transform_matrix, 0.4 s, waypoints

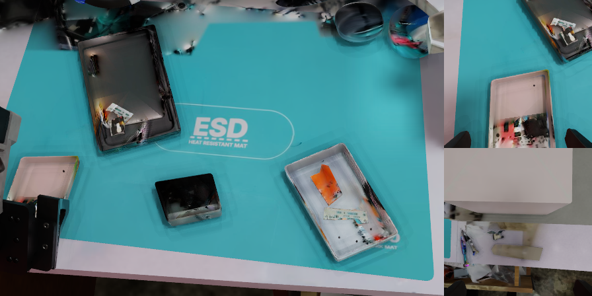R 276 -355 316, 46 2 -89, 0 -100 -2, 92. L 280 283 36, 65 -10 -75, -16 -99 -1, 82. Camera -2 -6 703, 45 12 -88, 6 -99 -11
right matrix: 0.887 -0.001 0.462 0.276 -0.012 -1.000 0.020 -0.355 0.462 -0.023 -0.886 0.316; gripper: 0.092
left matrix: 0.741 -0.164 0.651 0.280 -0.133 -0.986 -0.097 0.283 0.658 -0.014 -0.753 0.036; gripper: 0.082

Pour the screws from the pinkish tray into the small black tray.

right matrix: 0.886 -0.001 0.463 0.276 -0.011 -1.000 0.020 -0.355 0.463 -0.023 -0.886 0.316
left matrix: 0.776 -0.148 0.613 0.276 -0.117 -0.989 -0.090 0.284 0.619 -0.002 -0.785 0.023; gripper: 0.083
